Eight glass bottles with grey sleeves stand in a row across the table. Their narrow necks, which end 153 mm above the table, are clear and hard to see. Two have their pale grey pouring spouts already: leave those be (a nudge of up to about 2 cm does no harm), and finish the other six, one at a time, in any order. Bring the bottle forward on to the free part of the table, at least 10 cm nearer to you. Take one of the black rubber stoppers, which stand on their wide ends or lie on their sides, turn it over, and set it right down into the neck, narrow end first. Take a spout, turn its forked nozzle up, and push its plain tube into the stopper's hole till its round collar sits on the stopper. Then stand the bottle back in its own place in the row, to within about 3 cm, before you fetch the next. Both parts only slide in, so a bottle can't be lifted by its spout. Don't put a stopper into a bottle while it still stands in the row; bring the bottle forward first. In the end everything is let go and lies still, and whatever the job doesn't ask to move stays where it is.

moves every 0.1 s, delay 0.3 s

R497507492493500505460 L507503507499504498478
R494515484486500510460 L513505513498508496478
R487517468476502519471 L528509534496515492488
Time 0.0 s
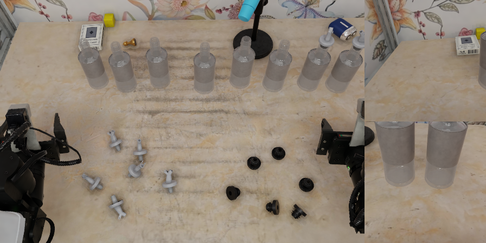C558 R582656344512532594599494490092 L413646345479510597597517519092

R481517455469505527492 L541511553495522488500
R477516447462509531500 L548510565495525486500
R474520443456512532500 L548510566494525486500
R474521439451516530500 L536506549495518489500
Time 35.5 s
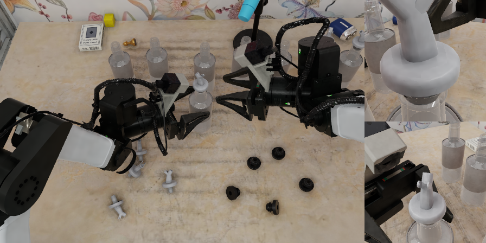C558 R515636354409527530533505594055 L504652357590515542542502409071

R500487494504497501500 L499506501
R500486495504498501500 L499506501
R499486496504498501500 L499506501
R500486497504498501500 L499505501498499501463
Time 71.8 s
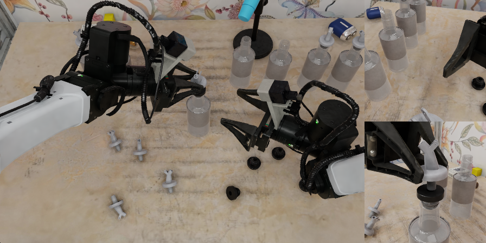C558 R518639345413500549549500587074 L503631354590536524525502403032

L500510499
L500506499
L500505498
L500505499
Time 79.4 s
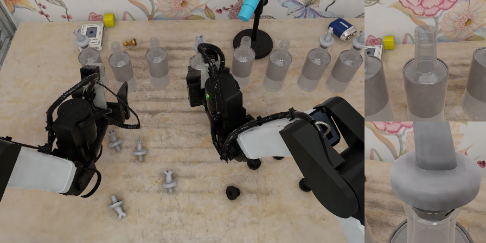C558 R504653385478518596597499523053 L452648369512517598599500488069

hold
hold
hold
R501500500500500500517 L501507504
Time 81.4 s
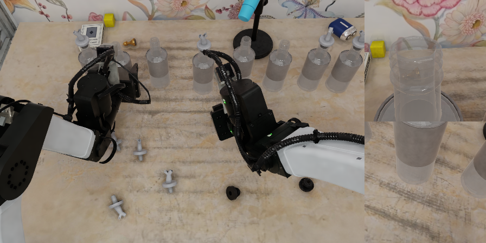C558 R519657356484564575593486533034 L455654388512517598599500487069

R532495431452494486500 L500500502500500501464
R529500437455496488500 L500502501499500501481
R527506443457497489500 L500502500499500501482
R519507457468498492500 L500502500499500501482
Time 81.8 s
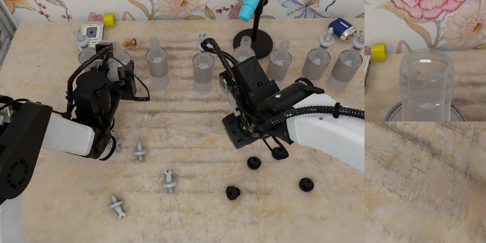C558 R526657343493591540590488543034 L455653389513517598599500487053

R512503472479498496500 L500502500499500501482
R505498480488498499500
R502497486492498500500
R501497488494498501500
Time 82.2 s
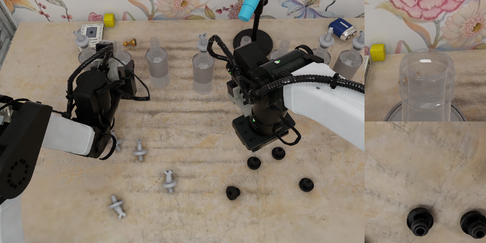C558 R533658333502600509589495545034 L455653390513517598599500487053

R500498490495498501500
R500498490495498501500
R500498490495498501500
R500498492496498501500
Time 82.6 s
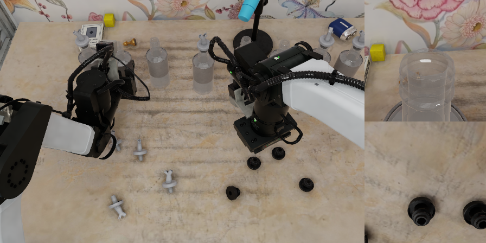C558 R533658332502600504589496545034 L455653390513517598599500487053

R500498495
R500499497
hold
hold
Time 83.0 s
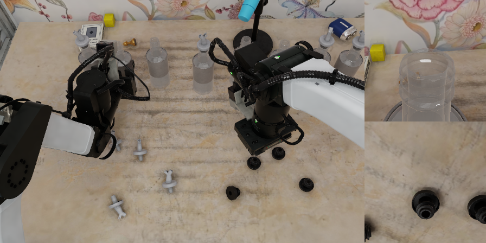C558 R533657330502600501589498546034 L455653390513517598599500487053

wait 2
R499500503502500500500 L500484500503500499490
R497500504 L501467501506500498490
R496509506503500501500 L503460488507502498490
R496518508504500501500 L506453474508504498490
R496529506503500501500 L523458454509515498490
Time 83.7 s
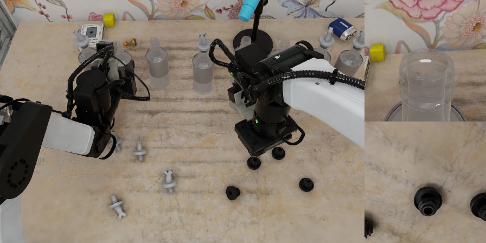C558 R533657329501600499588499547034 L455653390513517598599500487053

R498538503 L540463443509525498490
R500537501 L565468446509537497490
R500533500500500499500 L582470453509546496490
R500523500 L588470460509550496490
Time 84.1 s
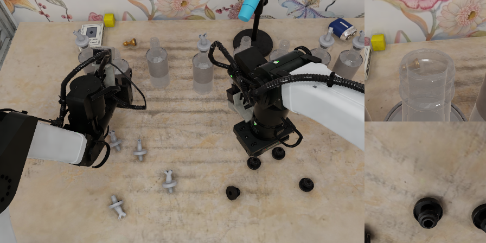C558 R533661330500600502588499547034 L455653380517523596598502482053

R500516500500500499500 L589471460509551495490
R501511499 L585470462510549494490
R501509498 L583469466510548494490
R501508498 L568471476511538493490
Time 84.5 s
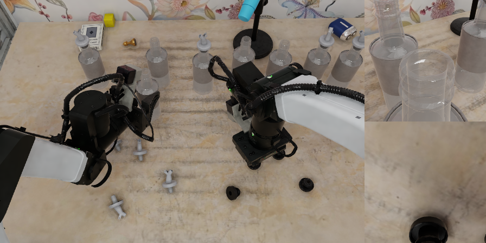C558 R533669330500600500588499547034 L476653366554525581583501445053

R501508498 L553474483512529493490
R501508498 L532481491511518493490
R501508498 L518486497510510493490
R501507497499500499466 L509488499508505494490
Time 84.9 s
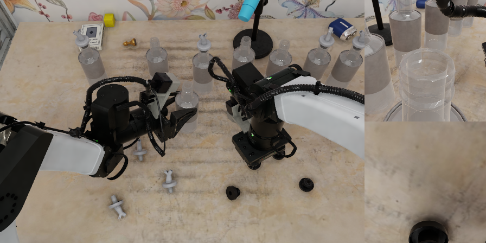C558 R533670330500600501588499547034 L498653356583523551553498415053

R501505498500500499466 L506492499506503496490
R500502499500500500486 L504496498503502497490
R500501499500500500488 L503501497501501498490
R501501499500500499488 L503500498
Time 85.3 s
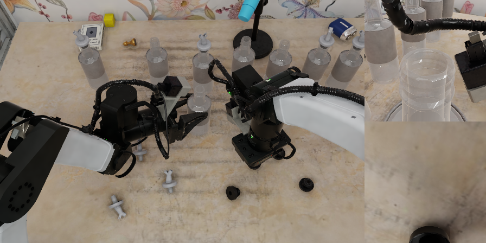C558 R533671329501600500588499547014 L503653355588519544544500410053

R501501498500500499488 L503500498
R501501499 L503500498
R502501499 L503500498
R502501499 L502500498
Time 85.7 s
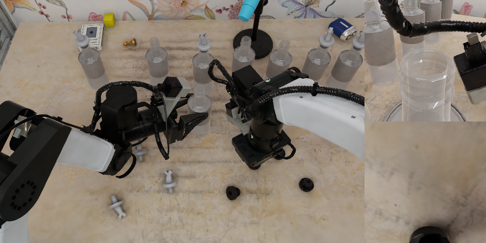C558 R533671329501600500588500547012 L504653355588518543544500410053

R502501499 L502500498
R502501499 L502500498
R502501499 L501500498
R502501499 L501500498
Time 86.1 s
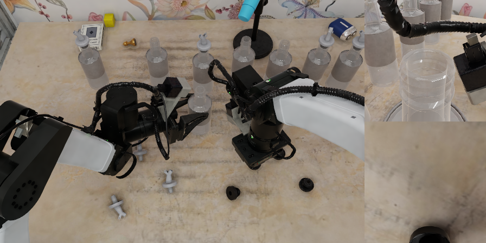C558 R533671329501600500588500547012 L504653355589517543544501410053

R502501499
R502501499
R502501499
R502501499
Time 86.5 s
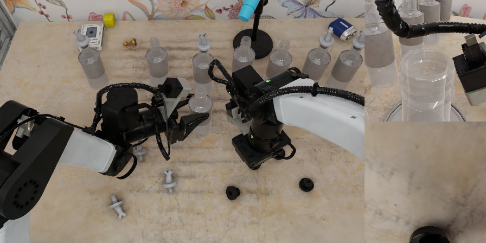C558 R533671329501600500588500547012 L504653355589517543543501410053

R502501499
R500487498500500501490 L499500499500500500523
R499474498501500502490 L500500499500500500523
R487450505511499512490 L500500500500500500518
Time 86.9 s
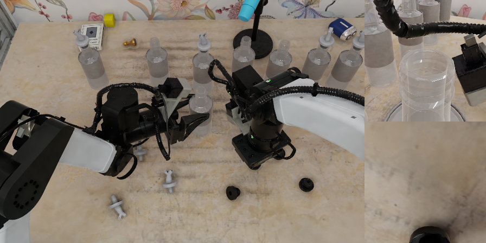C558 R533671329501600500588500547012 L504653355589517543543500410053

R475426512521498523490 L500497502
R463412517534496536490 L493492498502501499500
R455413518541493544490 L487487493502502498500
R455428510540490544490 L472482482498501496500
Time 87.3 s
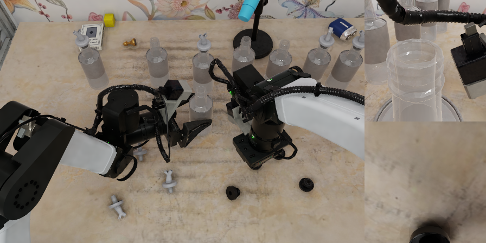C558 R533668329498600502588500547012 L504654354589518542543499410074

R454435507539487543490 L460471477496500493500
R454436504540484542490 L464459474487498485500
R454430502542483542490 L476455474479496478500
R456424500544481542490 L490458471469497473481
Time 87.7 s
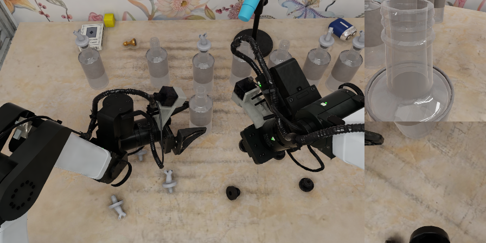C558 R527650329470590531585511551012 L501658351589521541542496410074

R458418497546480541490 L496460469463497471481
R461415492549478540490 L498458469461498470490
R465411486551478539490 L500456468461498469500
R469417484548479535490 L500457467460499470500
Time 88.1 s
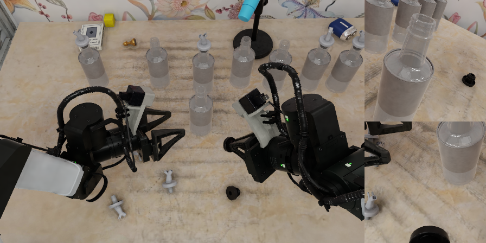C558 R518643325437559550571519567012 L490650341589517542545464419061

R473426484545481531490 L500459467459499470500
R480453489530485520490 L499460467459500471500
R486475492517490511490 L499464467458501472500
R491476494511493508490 L499469470461501475500
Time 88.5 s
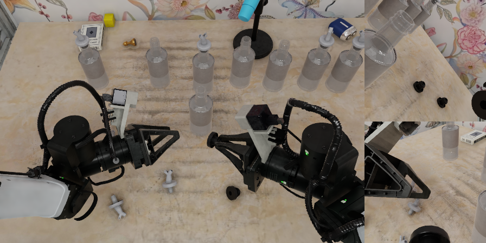C558 R509634322417520551554510584012 L489641331591511540533423445056

R493477496509495506490 L499474472463502478500
R495478496508496505490 L499481480474502484500
R496479497507497505490 L499487487484501490500
R496480497507497504490 L499492494492500495500
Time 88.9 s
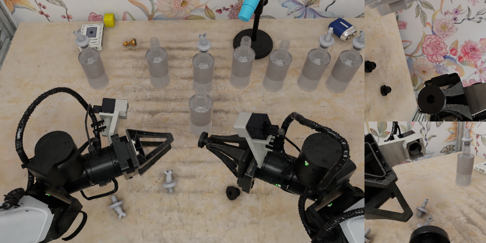C558 R506632321412507546546504588012 L489632320593504537511403481056

R496480498507498504490 L499492496497500497500
R496483498506498504490 L499491498
R497484499505499503490 L499491498502500498500
R498487501504499502490 L499491498503500498500
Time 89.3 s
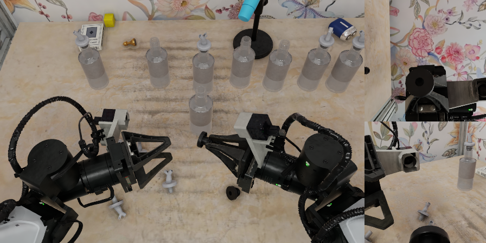C558 R506631320411505545545503589012 L489630316594502535502400500056

R499491502 L499491498504500498500
R499492501 L499491498504500499500
R501496501 L499492499504499499500
R501498501 L499494500503499499500
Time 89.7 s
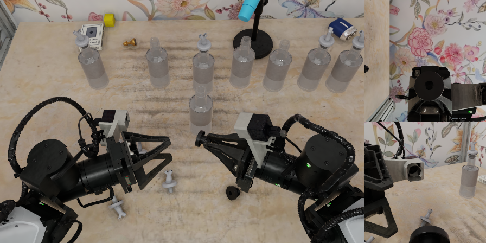C558 R505628320410502543544501590012 L489630316594502535502400502056

hold
hold
hold
R500502500
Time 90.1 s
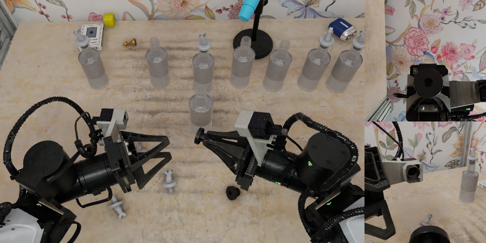C558 R505626320410500543543500590012 L489628316594500535500400500056

R500502500
R500502500
R501502501
hold
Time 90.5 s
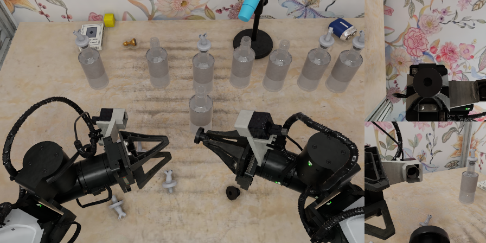C558 R504626320410500543543499590012 L489628316594500535500400499056

hold
hold
hold
L500499502
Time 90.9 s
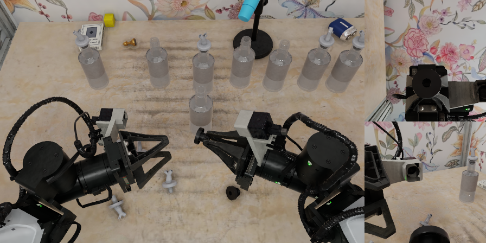C558 R504626320410501543543500590012 L488628316594500535500400499056

L500498505500499500500
L508497509
L516495513501498499500
L526493516
L530488518503498498500
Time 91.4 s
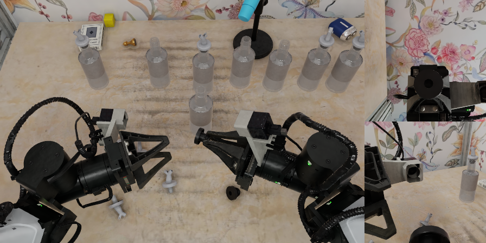C558 R504626320410501543543500590012 L489628316594500535500400500056

L527487517503498498500
L523487515503498498500
L515489512503499498500
L510490509
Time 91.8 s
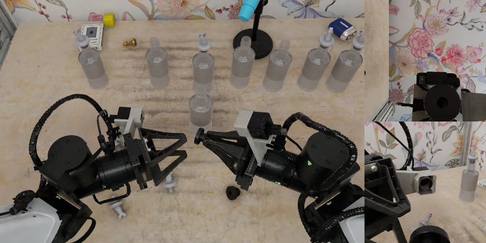C558 R504626320410501543543500590012 L496631318594503535502400502056

L505490507
L504489505502500498500
L503489504502500498500
L503490504
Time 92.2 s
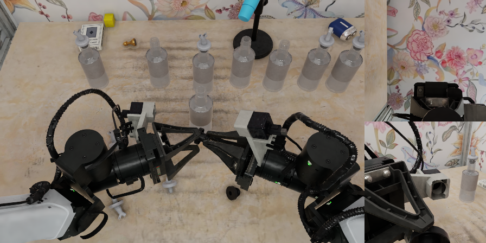C558 R504626320410501543543500590012 L501630321594503535502400502056

L503490504
L503490504
L502492503502500499460
L501496502501500499460
